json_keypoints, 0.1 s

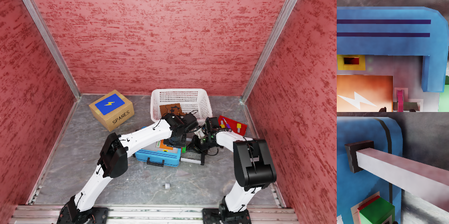R 304 -155 63, 11 67 -73, -12 -72 -68, 0. L 309 -84 101, 25 -2 -97, -15 -99 -2, 17. Camera -135 -45 882, 64 -1 -77, 1 -100 1
{"right": {"points": [290.6, -235.3, 150.4, 304.9, -147.4, 69.4, 302.4, -161.8, 55.8]}, "left": {"points": [279.5, -82.1, 217.4, 306.4, -102.5, 100.8, 312.1, -65.6, 101.6]}}

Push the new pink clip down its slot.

{"right": {"points": [290.7, -235.2, 150.0, 304.9, -147.4, 68.9, 302.5, -161.8, 55.3]}, "left": {"points": [280.9, -83.5, 217.4, 308.5, -104.9, 101.0, 314.2, -67.9, 101.6]}}
